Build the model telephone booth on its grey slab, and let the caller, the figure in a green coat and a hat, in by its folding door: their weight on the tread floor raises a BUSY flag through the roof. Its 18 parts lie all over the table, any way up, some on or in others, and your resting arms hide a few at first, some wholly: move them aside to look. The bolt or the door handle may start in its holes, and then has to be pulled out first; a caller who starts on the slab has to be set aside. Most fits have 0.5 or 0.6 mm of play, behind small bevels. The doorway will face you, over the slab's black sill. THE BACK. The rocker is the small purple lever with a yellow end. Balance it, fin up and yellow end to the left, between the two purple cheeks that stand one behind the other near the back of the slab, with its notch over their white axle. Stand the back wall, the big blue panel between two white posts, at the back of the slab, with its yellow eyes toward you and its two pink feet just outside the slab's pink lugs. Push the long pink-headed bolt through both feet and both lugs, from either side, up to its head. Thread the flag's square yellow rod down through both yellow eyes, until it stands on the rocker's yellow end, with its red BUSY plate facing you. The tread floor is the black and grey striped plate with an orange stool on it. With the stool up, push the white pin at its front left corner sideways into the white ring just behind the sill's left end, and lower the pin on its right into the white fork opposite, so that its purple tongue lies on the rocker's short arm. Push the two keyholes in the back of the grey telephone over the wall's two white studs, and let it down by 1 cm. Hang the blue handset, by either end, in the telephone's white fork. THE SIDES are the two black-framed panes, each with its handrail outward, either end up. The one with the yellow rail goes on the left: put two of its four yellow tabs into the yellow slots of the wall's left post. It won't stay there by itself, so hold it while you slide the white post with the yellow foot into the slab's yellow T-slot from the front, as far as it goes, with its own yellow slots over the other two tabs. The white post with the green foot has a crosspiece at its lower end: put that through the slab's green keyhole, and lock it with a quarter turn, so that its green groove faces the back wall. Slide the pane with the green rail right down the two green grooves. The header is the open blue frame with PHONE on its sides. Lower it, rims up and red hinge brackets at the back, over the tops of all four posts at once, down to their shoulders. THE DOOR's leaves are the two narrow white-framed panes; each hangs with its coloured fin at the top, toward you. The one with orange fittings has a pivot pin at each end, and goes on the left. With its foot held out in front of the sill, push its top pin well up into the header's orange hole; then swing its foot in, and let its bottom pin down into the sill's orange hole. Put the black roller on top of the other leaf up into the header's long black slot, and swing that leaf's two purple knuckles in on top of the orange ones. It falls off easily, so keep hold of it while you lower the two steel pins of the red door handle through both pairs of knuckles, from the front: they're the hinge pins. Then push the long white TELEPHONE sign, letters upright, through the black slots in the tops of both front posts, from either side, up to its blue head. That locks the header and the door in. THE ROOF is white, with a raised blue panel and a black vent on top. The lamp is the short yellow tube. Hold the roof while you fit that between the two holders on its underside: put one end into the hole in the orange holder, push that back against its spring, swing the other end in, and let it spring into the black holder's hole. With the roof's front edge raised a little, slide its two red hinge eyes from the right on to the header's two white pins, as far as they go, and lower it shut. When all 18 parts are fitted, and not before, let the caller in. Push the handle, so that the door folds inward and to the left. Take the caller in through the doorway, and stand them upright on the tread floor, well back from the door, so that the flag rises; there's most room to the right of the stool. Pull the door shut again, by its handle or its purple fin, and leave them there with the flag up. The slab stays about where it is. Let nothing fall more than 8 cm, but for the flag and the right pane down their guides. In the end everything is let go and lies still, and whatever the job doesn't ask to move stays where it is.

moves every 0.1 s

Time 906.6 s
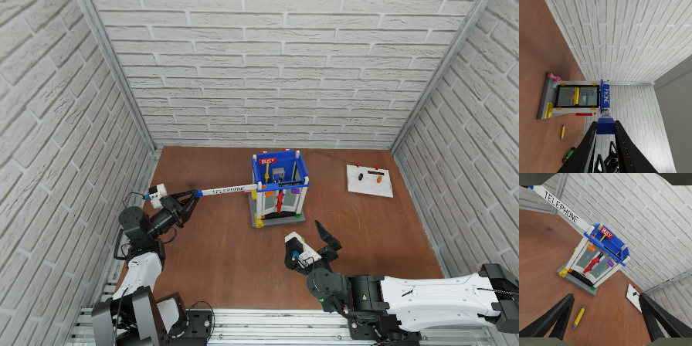C551 R535662332476516596574439529088 L456663362566500575500400501021

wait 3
L500500500
L499500501
L500500501
hold
hold
L501500501
hold
hold
L501500501
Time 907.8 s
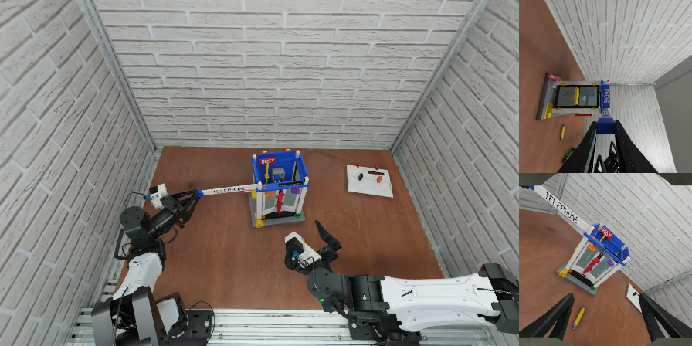C551 R535662332476516596574439529088 L457663362565500576500400501021

hold
hold
L501500501
hold
hold
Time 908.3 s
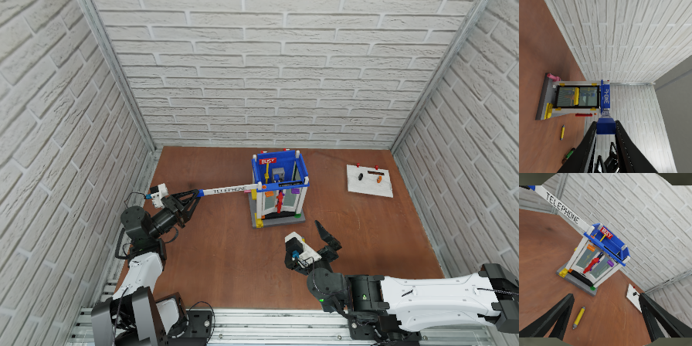C551 R535662332476516596574439529088 L457663362565500576500400501021

L502500500
L502500500
L503500500
L502500500
L503500500
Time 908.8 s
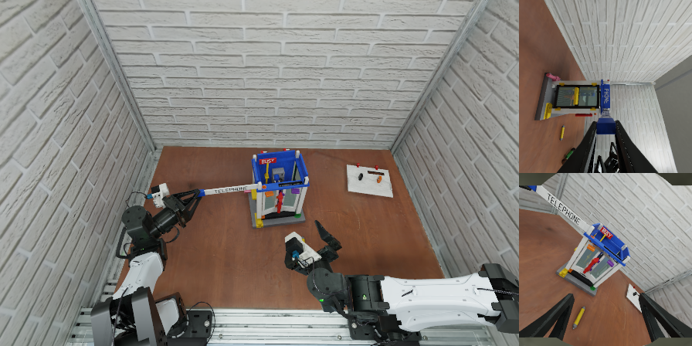C551 R535662332476516596574439529088 L458663363566500575500400501021

L503500500
L503500500
L502500500
hold
hold
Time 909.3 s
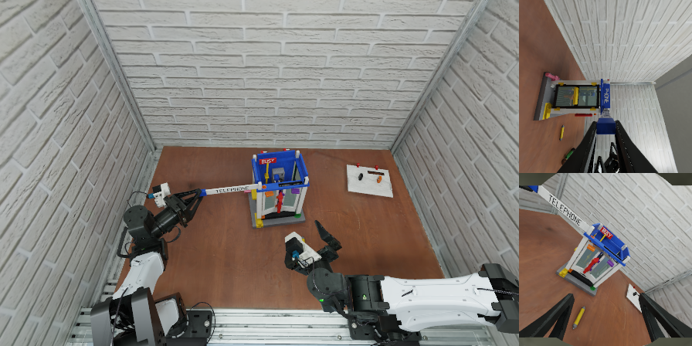C551 R535662332476516596574439529088 L459663363566500575500400501021

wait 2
L502500502500498500490
L504500504500496500490
L506501505500496500490
L505501505499496500490
L501501504499496500490
